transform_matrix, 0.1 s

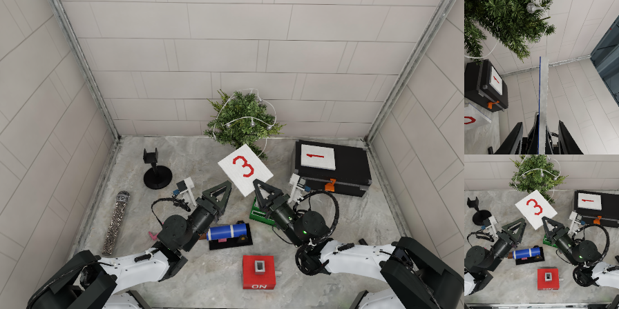R 303 -22 284, 76 61 23, -27 -3 96, 9. L 292 61 280, 77 -60 21, -26 1 97, 38. Camera -129 54 922, 65 -1 -76, 0 -100 1
right matrix: -0.598 -0.266 0.756 0.303 0.789 -0.030 0.614 -0.022 -0.140 0.963 0.228 0.284; gripper: 0.009
left matrix: 0.580 -0.261 0.772 0.292 0.801 0.007 -0.599 0.061 0.151 0.965 0.213 0.280; gripper: 0.038

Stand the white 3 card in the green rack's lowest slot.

right matrix: -0.598 -0.267 0.756 0.303 0.789 -0.028 0.614 -0.022 -0.142 0.963 0.227 0.283; gripper: 0.000
left matrix: 0.579 -0.267 0.770 0.299 0.799 0.001 -0.601 0.056 0.160 0.964 0.213 0.282; gripper: 0.039
